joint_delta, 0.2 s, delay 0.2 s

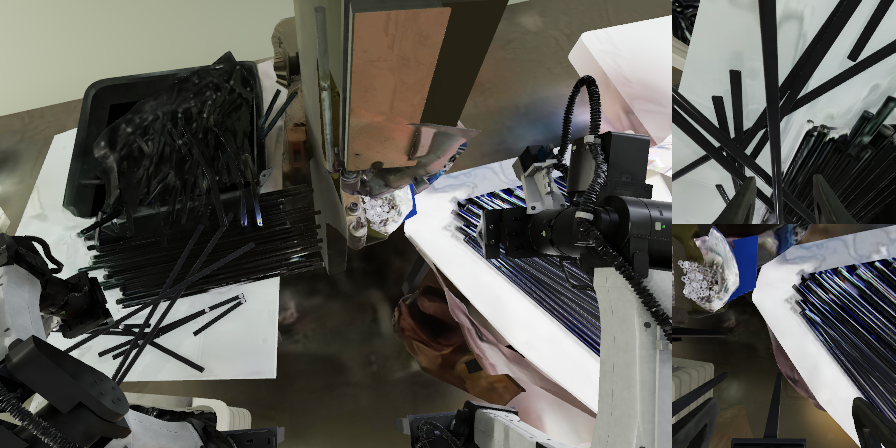R joints -13 78 98 -83 -6 -11, 281 -275 289, 44 0 -90, 0 -100 0, 94. L joints 41 104 81 -65 2 -77, 260 447 81, 4 -2 -100, 88 47 3, 41. Camera 54 12 798, 45 -3 -89, -7 -100 0

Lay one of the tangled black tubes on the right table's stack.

L500501503486499498500
